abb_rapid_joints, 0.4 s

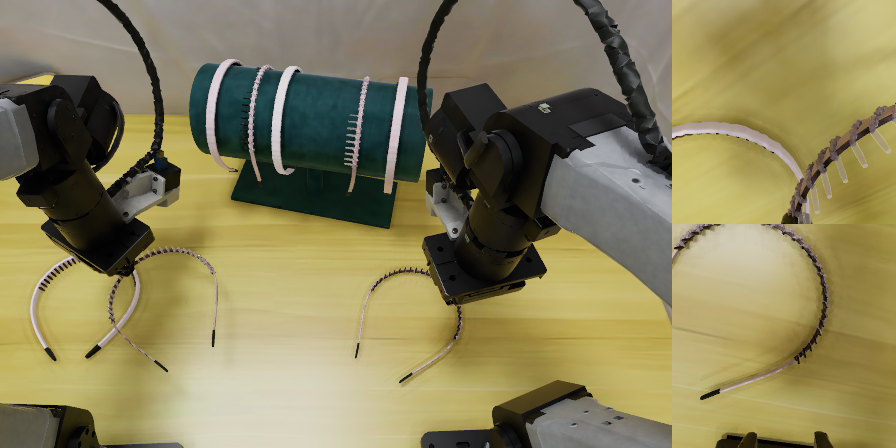R joints 19 66 50 -74 0 7, 159 -177 113, 1 0 -100, 21 -98 1, 26. L joints -4 83 52 -60 0 30, 226 214 69, -1 0 -100, -56 -83 1, 3. Camera -58 -21 592, 54 -4 -84, -4 -100 2
T_ROB_R: MoveAbsJ [18.9,66.5,50.2,-73.5,0.4,6.6], vmax, fine, tool0;
T_ROB_R: g_MoveTo 26.3;
T_ROB_L: MoveAbsJ [-4.0,83.2,52.3,-59.8,0.3,30.4], vmax, fine, tool0;
T_ROB_L: g_MoveTo 2.7;

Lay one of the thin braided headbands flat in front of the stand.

T_ROB_R: g_MoveTo 25.7;
T_ROB_L: MoveAbsJ [-12.0,83.3,55.9,-62.0,0.6,44.7], vmax, fine, tool0;
T_ROB_L: g_MoveTo 0.0;
